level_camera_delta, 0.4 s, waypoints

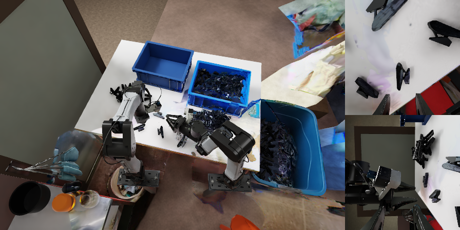R -28 830 416, -81 2 58, 1 100 -3, 39. L -169 869 427, 0 100 -2, 46 -1 -89, 36. Camera 959, -1 89 46, 100 1 0

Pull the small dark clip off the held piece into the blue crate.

R500500500500500500499 L440552480500501499501
